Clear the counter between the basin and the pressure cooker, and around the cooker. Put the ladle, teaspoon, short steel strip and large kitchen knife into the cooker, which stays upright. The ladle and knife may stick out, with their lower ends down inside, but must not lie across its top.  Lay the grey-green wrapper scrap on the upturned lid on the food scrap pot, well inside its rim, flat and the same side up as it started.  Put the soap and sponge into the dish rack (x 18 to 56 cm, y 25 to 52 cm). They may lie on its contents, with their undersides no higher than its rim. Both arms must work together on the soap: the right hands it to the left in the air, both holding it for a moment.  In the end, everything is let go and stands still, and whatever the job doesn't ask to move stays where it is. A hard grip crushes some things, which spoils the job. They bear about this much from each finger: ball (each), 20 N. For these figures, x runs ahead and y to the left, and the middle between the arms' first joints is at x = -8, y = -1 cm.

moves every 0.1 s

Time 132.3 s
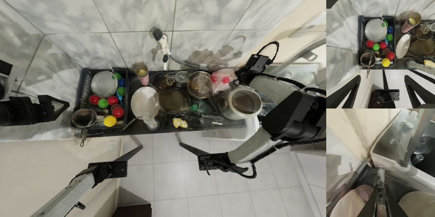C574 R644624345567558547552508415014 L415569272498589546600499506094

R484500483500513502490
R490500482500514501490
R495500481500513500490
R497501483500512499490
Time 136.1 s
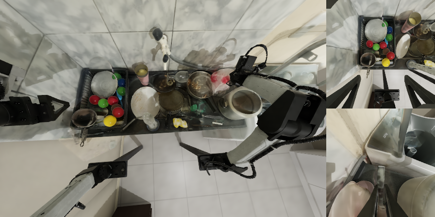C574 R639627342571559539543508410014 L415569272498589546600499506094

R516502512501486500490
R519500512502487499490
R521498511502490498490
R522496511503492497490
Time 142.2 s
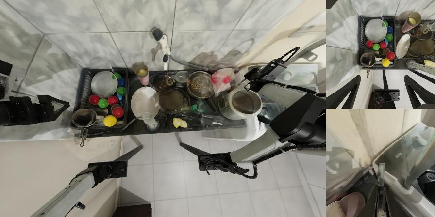C574 R659621348553548569576508436014 L415569272498589546600499506094

R494473505500478502500
R493474504495484505500
R493474504490488508500
R495475502488491509500
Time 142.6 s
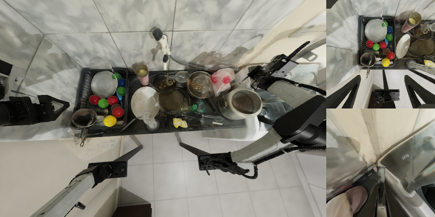C574 R658617351541555573583509446014 L415569272498589546600499506094

R497485497485493511500
R497501491480494513500
R497517488477495514500
R496531486475495516500
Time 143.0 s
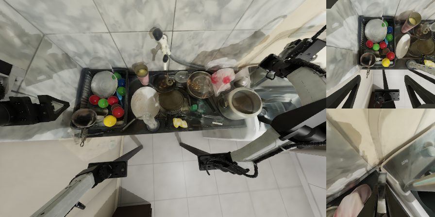C574 R658605354535564568585509448014 L415569272498589546600499506094

R494539483479496514500
R493536482484496511500
R494530483489497508500
R498521490494497505500
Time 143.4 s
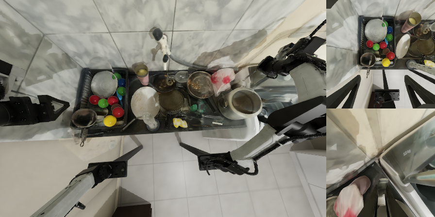C574 R657611351529575559585508448014 L415569272498589546600499506094

R501516495496498504500
R501514496498498503500
R502513497498498503500
R501508498
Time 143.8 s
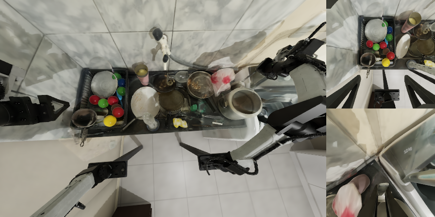C574 R657613349526577558585509448014 L415569272498589546600499506094

R499506499
R498504500
R498502501
R499501500
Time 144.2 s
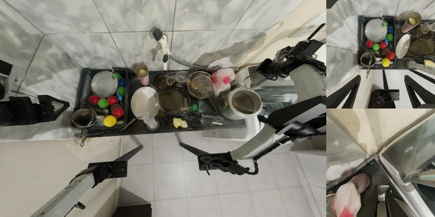C574 R657614349525578558586510449014 L415569272498589546600499506094

R499501500
R497506499498504502504
R494512498497508504500
R493516497496511506500
R492517498496514507500
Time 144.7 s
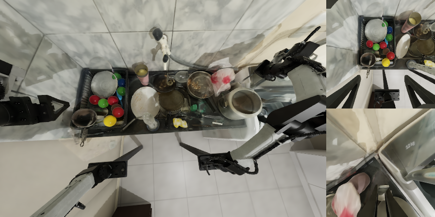C574 R656618348524580555583513445014 L415569272498589546600499506094

R490515499497516507500
R489511500497517507500
R490506499498518506500
R492503497498518506500
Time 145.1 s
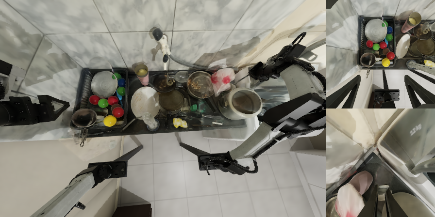C574 R652624348522584549574518436014 L415569272498589546600499506094

R493502493498518506500
R492503490498518506500
R492505488498518505500
R490508485498517505500
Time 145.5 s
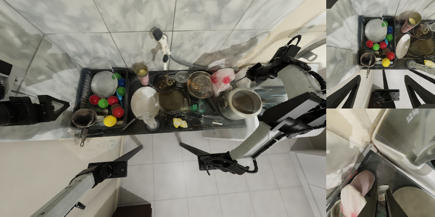C574 R650628345522587544563521426014 L415569272498589546600499506094

R492503487499513503500
R495493491501511500500
R496485493503509498500
R496483494503507497500
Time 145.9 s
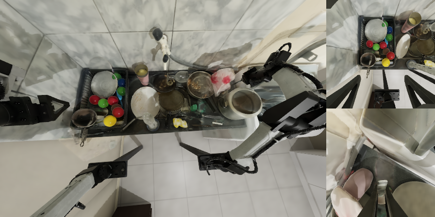C574 R648633342520589540556523420013 L415569272498589546600499506094

R496483494502506497500
R497484494502505497500
R496485493501505497500
R497484493501505497500
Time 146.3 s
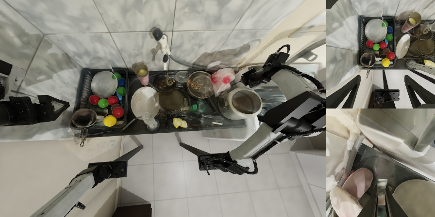C574 R647634341520589540553524419013 L415569272498589546600499506094

R497485495501504496500
R498486495501503496500
R498487495500503496500
R498488496500503496500
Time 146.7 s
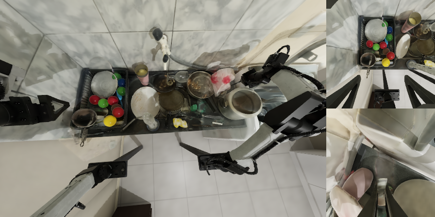C574 R647634341520589541553525419013 L415569272498589546600499506094

R498488496500503496500
R498488496500503496500
R498488496500502496500
R498487496500502496500
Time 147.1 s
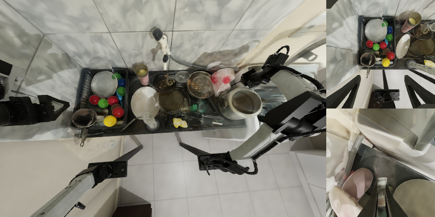C574 R647635341521589541552525419013 L415569272498589546600499506094

R498487496500502496500
R499487496500502496500
R500488497500502497500
R502490498
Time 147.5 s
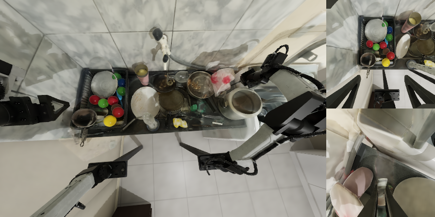C574 R645633340523589540553523418013 L415569272498589546600499506094

R504491498
R504492498
R503493499
R502496499
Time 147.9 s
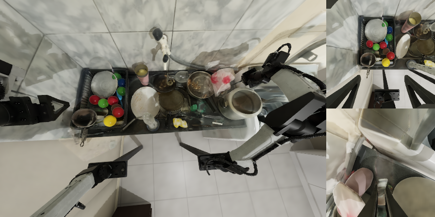C574 R646631340525588540552523418013 L415569272498589546600499506094

hold
hold
hold
R499503503500498501507
R499504506499496502500
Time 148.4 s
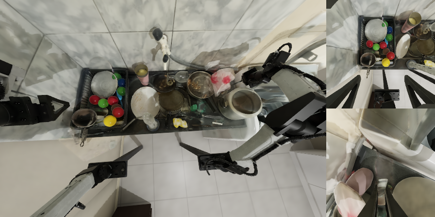C574 R646631340525588540552523418013 L415569272498589546600499506094

R499505509499495503500
R499505510500494503500
R499512512500493504500
R499521511498493505500
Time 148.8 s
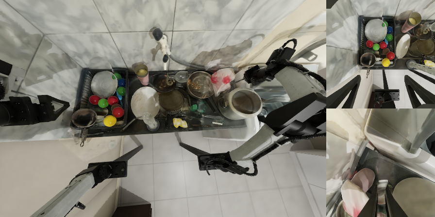C574 R646627342525588542554523419013 L415569272498589546600499506094

R499525513497492506500
R499527512498493505500
R498530510497493506500
R497530509497492506500
